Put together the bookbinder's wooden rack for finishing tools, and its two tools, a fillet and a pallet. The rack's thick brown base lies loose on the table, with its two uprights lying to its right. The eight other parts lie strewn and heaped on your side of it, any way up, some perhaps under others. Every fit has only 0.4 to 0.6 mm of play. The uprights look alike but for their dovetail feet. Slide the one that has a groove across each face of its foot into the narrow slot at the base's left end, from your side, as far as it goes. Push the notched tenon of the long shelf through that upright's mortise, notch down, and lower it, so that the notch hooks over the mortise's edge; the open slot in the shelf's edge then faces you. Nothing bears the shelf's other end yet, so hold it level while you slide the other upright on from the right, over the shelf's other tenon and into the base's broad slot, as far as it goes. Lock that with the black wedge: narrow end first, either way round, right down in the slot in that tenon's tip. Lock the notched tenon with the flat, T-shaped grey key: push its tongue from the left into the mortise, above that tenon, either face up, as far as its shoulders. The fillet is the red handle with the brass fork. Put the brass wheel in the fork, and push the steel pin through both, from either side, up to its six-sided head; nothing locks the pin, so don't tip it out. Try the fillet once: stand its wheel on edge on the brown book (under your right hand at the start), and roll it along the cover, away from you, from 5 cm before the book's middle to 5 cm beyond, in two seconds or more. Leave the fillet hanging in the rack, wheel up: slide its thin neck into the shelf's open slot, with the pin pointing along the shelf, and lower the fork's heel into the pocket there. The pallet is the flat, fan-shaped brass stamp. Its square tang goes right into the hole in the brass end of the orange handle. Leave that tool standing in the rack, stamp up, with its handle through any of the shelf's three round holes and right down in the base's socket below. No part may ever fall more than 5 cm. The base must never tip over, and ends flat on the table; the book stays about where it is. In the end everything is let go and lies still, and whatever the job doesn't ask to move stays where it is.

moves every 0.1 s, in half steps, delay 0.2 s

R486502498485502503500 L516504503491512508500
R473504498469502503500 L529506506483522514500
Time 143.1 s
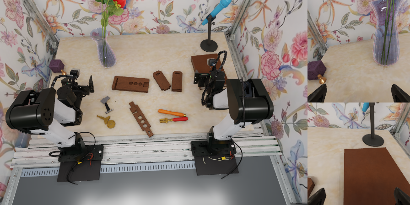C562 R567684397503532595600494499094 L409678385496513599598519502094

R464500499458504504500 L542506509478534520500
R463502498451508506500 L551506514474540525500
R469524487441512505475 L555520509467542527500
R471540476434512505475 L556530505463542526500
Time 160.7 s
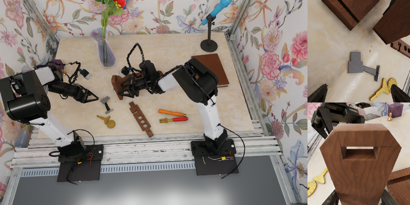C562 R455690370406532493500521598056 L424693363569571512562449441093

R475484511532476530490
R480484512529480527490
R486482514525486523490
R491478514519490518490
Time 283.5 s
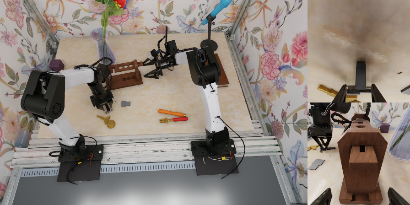C562 R484690401404517477477501597077 L439706352507598484589501546037

L504504498
L504504498
L503502500
hold
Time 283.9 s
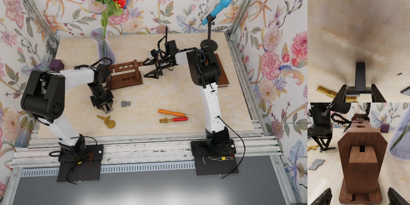C562 R484690401404517477477501597077 L439707352508598484589500546037

hold
hold
hold
L500500500498500499463
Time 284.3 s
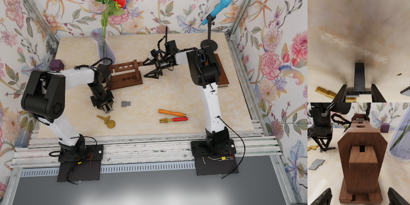C562 R484690401404517477477501597077 L439707352508598484589500546037

L500500500498500499463
L498500499498500499485
L500500500498500499486
L501500498498500499486
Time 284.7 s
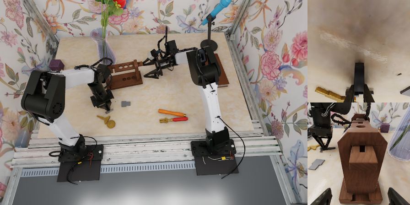C562 R484690401404517477477501597077 L439707352508598484589500546015

L501500498498500499486
L501466498
L500432500
L489432504500484500490
L478442510504470498490
L471466504503456500490
L472480505502448501490
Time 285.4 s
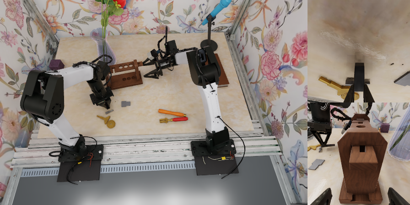C562 R484690401404517477477501597077 L439701353510598483587499550015

L481488505502446501490
L483490502503444500490
L485492506504442501490
L487492510507440501490
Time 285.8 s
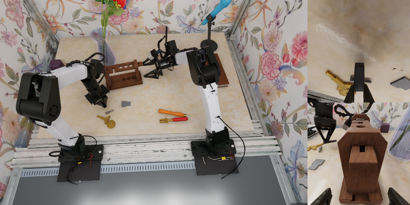C562 R484690401404517477477501597077 L435700352514598484572501570015

L491502514509450502490
L493510512508460499490
L493514515508470499490
L493506515510480501490
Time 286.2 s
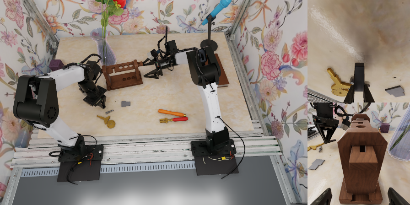C562 R484690401404517477477501597077 L434702352516598487553502584015

L494506516510488501490
L496506515507492501490
L495510512507494501490
L495514509506496502490
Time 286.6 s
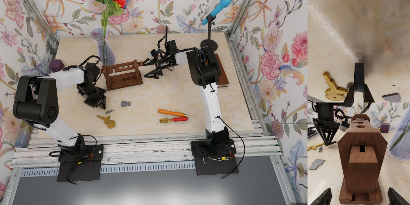C562 R484690401404517477477501597077 L434704353518598490548500588015

L493518505504496501490
L493514505
L495506506
L495502509
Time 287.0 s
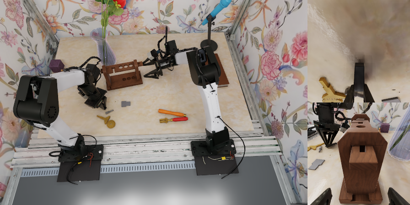C562 R484690401404517477477501597077 L434706353518598490547500588015

L494500508
L493500505
L493500505
L495500503
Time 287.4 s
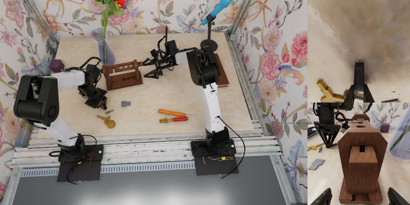C562 R484690401404517477477501597077 L434707354518598491547499588015

L496498502
hold
hold
L497498500502500501522
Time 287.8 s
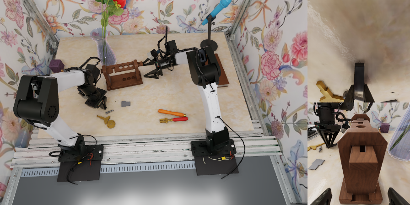C562 R484690401404517477477501597077 L434707354518598492546499589015

L497498500502500501522
L497498500502500501519
L500496503
L500496503
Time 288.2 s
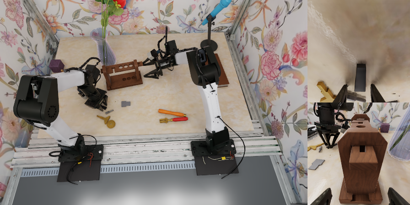C562 R484690401404517477477501597077 L434707353518598492546499589035

L500496503
L500468500502504501500
L500442497502510501500
L497442487503526503500
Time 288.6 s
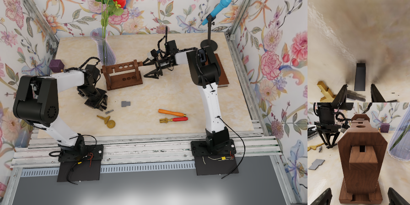C562 R484690401404517477477501597077 L434706354518598493546498589036

L497454479505540504500
L494478466502552507500
L492490462501558508500
L495496462501562508500
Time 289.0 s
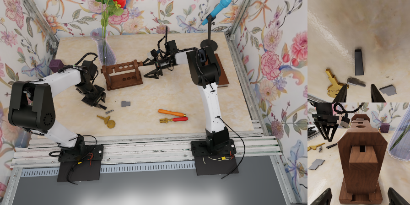C562 R484690401404517477477501597077 L433699353516599496555494583036

L495498462501564508500
L494498466502564510500
L494498469502564510500
L495498472502566510500
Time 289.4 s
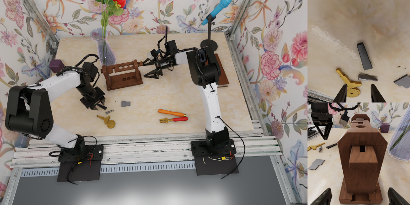C562 R484690401404517477477501597077 L432698349511599495576495565036

L495498475501566508500
L495498475499566510500
L496498476499564510500
L496498476499564510500
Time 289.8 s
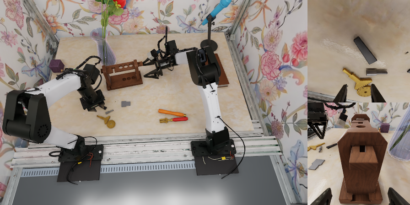C562 R484690401404517477477501597077 L432697346505600496593497537036

L497496479499564510500
L495496481498564509500
L497498482498566509500
L497498482497566510500
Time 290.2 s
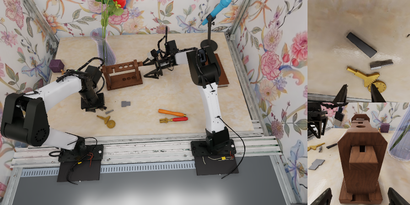C562 R484690401404517477477501597077 L431696344501600496599500513036

L498498483497566510500
L499496486497564510500
L497496487497564510500
L499496489497564510500
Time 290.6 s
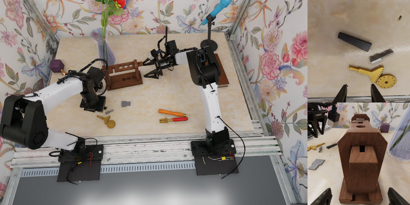C562 R484690401404517477477501597077 L431696342496600497599504484036

L501498490497564510500
L501498490495564512500
L501498493495564512500
L499496494495564512500
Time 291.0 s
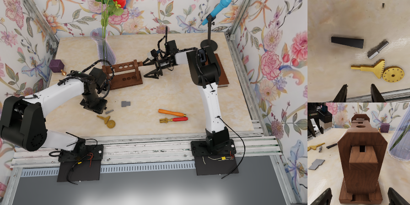C562 R484690401404517477477501597077 L432695342491600500590508457036

L501496496494564510500
L503494500493564512500
L504494501493564512500
L506494505493564512500
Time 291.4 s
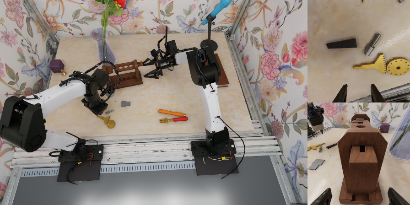C562 R484690401404517477477501597077 L432695341486599502574511434036

L508492509493564512500
L510492513493564512500
L511492515493564512500
L512492517493564512500
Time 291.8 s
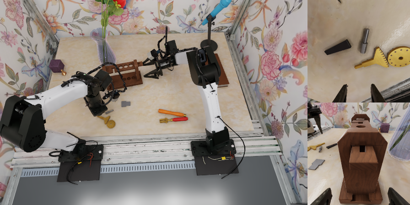C562 R484690401404517477477501597077 L432694341481598504551513415036

L512492517493564512500
L515492520491564514500
L515492520491564514500
L515492523491564514500
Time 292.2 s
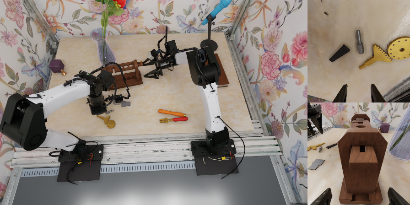C562 R484690401404517477477501597077 L432693343477597508521513403036

L515492523490562515500
L518492525490562515500
L519492527490562515500
L518492528490562515500
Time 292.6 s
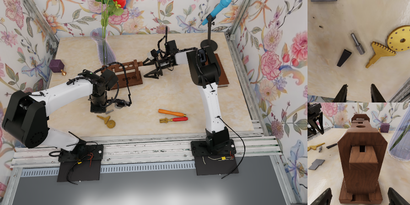C562 R484690401404517477477501597077 L433693345473596511497510401036

L518492531490562515500
L515504528490552512500
L511516525492540509500
L509522520495528506500
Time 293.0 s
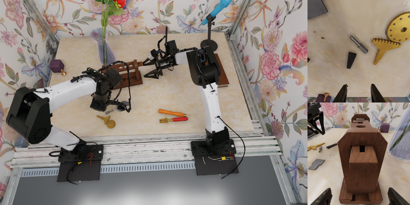C562 R484690401404517477477501597077 L434692349470594514470505405036

L509522518496520505500
L507526511495518503500
L504528508495516503500
L502528507495514503500
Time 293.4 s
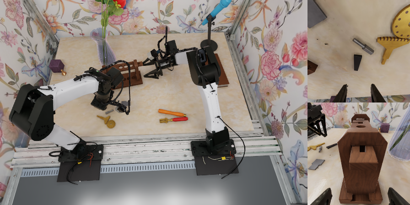C562 R484690401404517477477501597077 L435694351469594517461504408036

L502526507495512503500
L503520505495510503500
L502516504495508503500
L502512501496506502500
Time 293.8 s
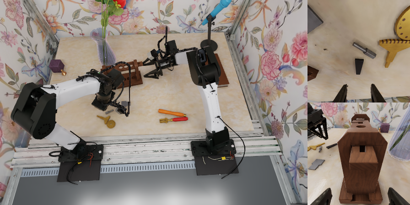C562 R484690401404517477477501597077 L435696352469594518456503410036

L500512500496504502500
L500512497494504501500
L500512497494504501500
L500510497494502501500
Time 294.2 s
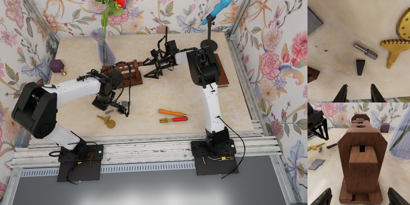C562 R484690401404517477477501597077 L435697352469593518455503411036

L501508498
L501504498
hold
hold
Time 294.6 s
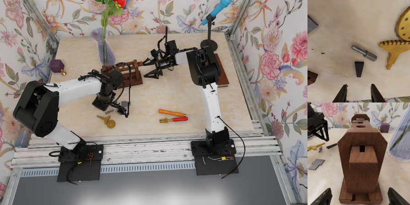C562 R484690401404517477477501597077 L435698352468593517454500411036

hold
L503508500
L503516500499502502500
L502524501
L500530500
L502526501499502502500
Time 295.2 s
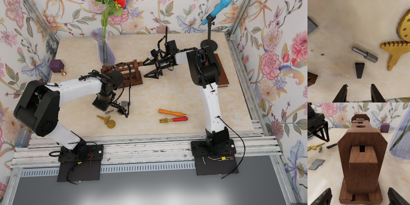C562 R484690401404517477477501597077 L435700352468593516454500411036

L500522503
L502518504
L500518503
L497520503
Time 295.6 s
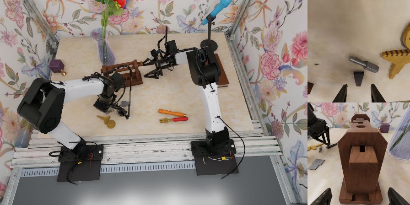C562 R484690401404517477477501597077 L435703352468593516454499411036

L496520502
L495520503
L497516503
L497510503
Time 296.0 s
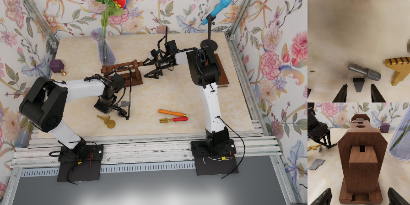C562 R484690401404517477477501597077 L434706353468593516454499411036

L500506503
hold
hold
hold
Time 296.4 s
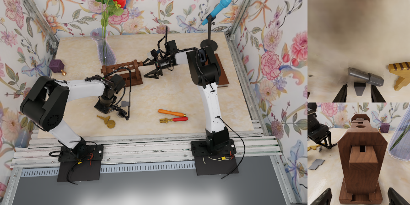C562 R484690401404517477477501597077 L434707353468593516453499412036

hold
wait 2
R513494503502504494500 L498502499497502500464
R525488505503506487500 L498500499497502500464
R533480507505508481500 L498500499500500500485
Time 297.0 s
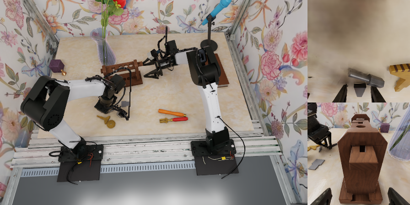C562 R484690401404517477477501597077 L434707353468593516453499412015

R541466513508512478500 L500500500500500500485
R554450519513510472500 L500470500500498500485
R563444521514508465500 L502440501
R554454516513506469500 L502432501
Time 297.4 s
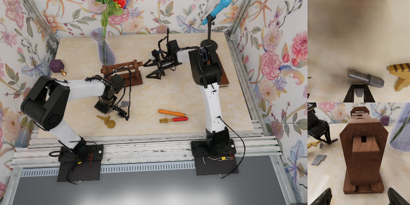C562 R489689401406526480481504598077 L434707353468593515453498412015

R561462504507502464500 L514414514512490489490
R566468495502498460500 L517408517514480483490
R558470499501496464500 L517422514514480483490
R545484493498496475500 L523422519518474479490
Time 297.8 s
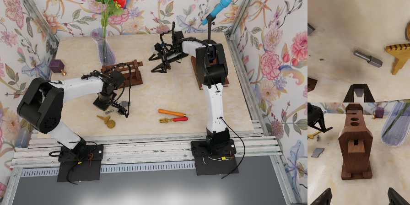C562 R497681406411543485483498599077 L436696355470594518456503410015

R528508482491496482500 L527424517519468474490
R517518480491498489500 L534420525523462470490
R512514489492498494500 L537414534527460465490
R508510494495500496500 L540418533528458463490
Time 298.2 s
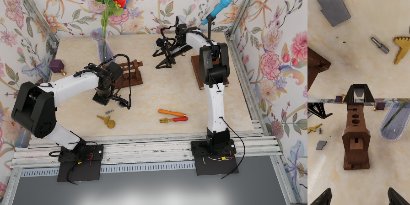C562 R500679405415549484482500598077 L439688358477595522466513407015

R507510495 L538420532528458463490
R506510499 L540422533531458463490
R506508499 L541422535532458462490
R504506501 L545422537533458460490
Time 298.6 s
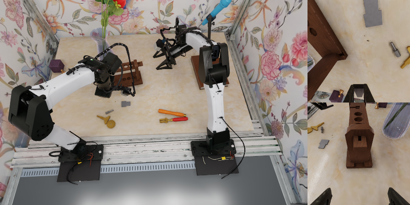C562 R501679405415550483481501598077 L444679364486594530490529405015

R503506503 L548420540533458460490
R502504501 L552420544535458459490
L552420546537460458490
L551422548539458457490
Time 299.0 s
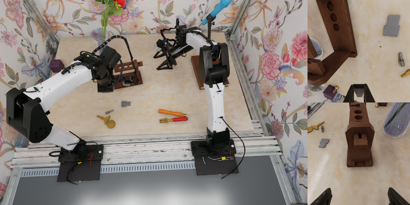C562 R501680405415551483481502598077 L448673367491592537510538408015

L551422548542458457490
L551418551542458457490
L552416554544458456490
L549416557544456456490
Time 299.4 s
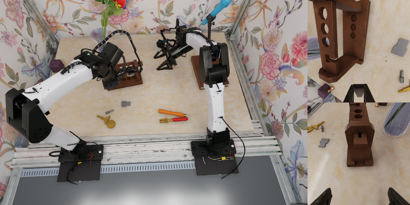C562 R501680405415551483481502598077 L454668371497589546532545416015

L549420557546456458490
L549422557544456456490
L548426558544456456490
L547432560544454456490
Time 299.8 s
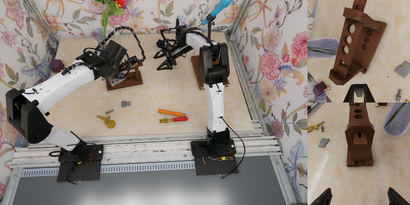C562 R501680405415551483481502598077 L459662376499581558553550431015

L548434558544454456490
L548436558546454455490
L548434558546456455490
L545434558547454453490
